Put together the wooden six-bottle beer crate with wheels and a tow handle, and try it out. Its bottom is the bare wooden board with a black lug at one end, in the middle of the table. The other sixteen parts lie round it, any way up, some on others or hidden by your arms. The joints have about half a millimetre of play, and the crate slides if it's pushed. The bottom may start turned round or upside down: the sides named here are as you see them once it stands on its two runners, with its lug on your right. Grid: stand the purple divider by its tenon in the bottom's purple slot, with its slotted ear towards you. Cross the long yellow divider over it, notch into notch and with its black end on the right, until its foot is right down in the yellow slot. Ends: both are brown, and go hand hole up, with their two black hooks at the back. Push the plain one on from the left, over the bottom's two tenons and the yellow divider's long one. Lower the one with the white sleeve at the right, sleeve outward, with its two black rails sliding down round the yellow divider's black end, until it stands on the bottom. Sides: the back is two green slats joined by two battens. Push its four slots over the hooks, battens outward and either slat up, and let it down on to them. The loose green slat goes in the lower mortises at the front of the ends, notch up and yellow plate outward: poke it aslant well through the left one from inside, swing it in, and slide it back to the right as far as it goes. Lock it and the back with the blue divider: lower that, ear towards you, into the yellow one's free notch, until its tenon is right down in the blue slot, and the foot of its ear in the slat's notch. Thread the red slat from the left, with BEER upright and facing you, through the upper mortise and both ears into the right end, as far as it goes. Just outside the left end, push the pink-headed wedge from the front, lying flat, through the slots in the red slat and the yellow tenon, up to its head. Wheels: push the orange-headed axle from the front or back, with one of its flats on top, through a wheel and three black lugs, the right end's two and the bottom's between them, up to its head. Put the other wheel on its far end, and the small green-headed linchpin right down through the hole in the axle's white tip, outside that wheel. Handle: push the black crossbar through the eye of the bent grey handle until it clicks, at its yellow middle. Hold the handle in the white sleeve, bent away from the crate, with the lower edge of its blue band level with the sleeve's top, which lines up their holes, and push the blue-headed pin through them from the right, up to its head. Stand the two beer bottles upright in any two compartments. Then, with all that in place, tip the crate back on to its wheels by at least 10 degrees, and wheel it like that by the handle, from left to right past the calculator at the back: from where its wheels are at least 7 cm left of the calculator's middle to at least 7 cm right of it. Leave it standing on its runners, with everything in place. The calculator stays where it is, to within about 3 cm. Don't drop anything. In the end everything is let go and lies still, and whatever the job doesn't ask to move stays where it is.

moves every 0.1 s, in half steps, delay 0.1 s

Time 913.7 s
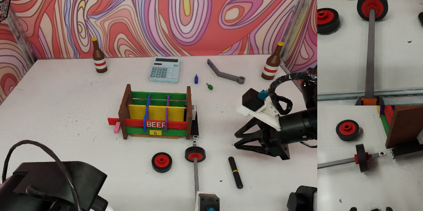C543 R544598327427564524531500595029 L519615291507550586600500492014

R484476523498524499507 L503496499
R483478529494530499500 L503496499
R483480537492538498500 L503498499
R487484543489544498500
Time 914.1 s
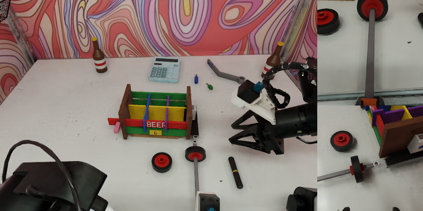C543 R541594329429563531538498592039 L519615292507549587600500492014

R487484550492550498500
R488484556492554498500
R488484560492560498500
R489480567494566499500
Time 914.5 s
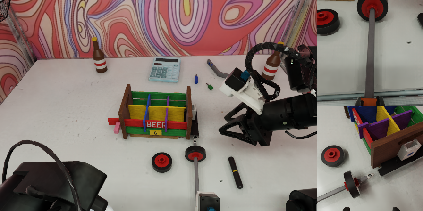C543 R536590333435565539553502585039 L519615292507549587600500492014

R489476575497570498500
R490468580501572498500
R491460587507574500500
R491460587509574501500
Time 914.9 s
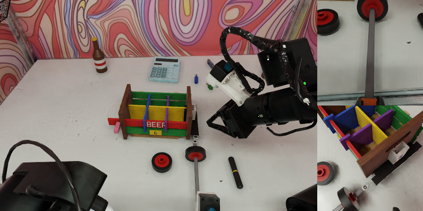C543 R531590338448570549572505569039 L519615292507549587600500492014

R492462586509574501500
R490460585511572502500
R488460584512572503500
R486464580514570504500
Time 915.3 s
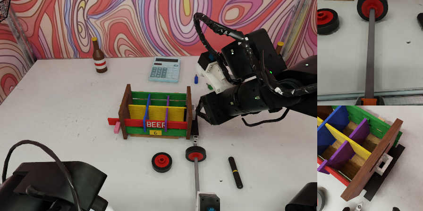C543 R526589346466574558588504547039 L519615292507549587600499492014

R486470575515570502500
R486472573515570502500
R488476569513568501500
R491480564512566500500
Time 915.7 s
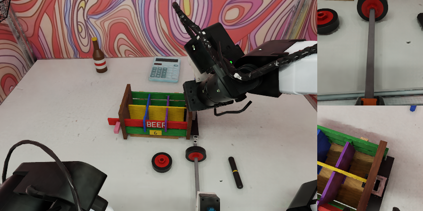C543 R521588355485575564598502521039 L519615292507549587600499492014

R501494558512554500500
R509506556512542500500
R515516553513528498500
R511516553513518498500
